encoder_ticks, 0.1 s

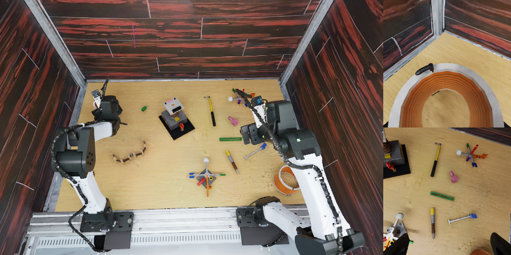R joints 12 61 74 -64 1 -6, 266 -254 281, 62 11 -78, 27 -96 8, 92. L joints -1 111 60 20 -29 -20, 504 378 97, 75 47 -47, 55 -83 5, 77. Camera -108 -8 936, 50 -3 -86, -3 -100 1
2183,2737,2886,1324,2058,1983,92,2035,3316,2725,2273,1718,1816,77

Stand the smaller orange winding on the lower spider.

2261,2705,2844,1416,2078,1981,93,2009,3259,2748,2197,1793,1735,37
